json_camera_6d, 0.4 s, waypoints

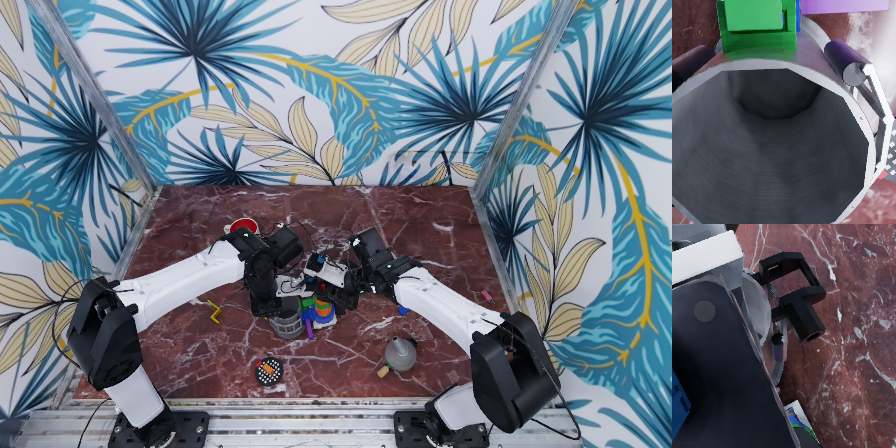R -28 159 810, -69 31 65, 22 -77 60, 42. L -153 197 807, 1 62 79, 24 76 -60, 39. Camera 883, 1 -62 -78
{"right": {"position": [-0.028, 0.159, 0.810], "rotation": [-0.685, -0.561, -0.464, 0.221, -0.768, 0.601], "gripper": 0.042}, "left": {"position": [-0.153, 0.197, 0.807], "rotation": [0.971, -0.195, 0.138, 0.238, 0.764, -0.600], "gripper": 0.039}}

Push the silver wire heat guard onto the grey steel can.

{"right": {"position": [-0.028, 0.159, 0.810], "rotation": [-0.686, -0.561, -0.464, 0.220, -0.768, 0.602], "gripper": 0.028}, "left": {"position": [-0.160, 0.197, 0.807], "rotation": [0.969, -0.185, 0.164, 0.247, 0.759, -0.602], "gripper": 0.040}}
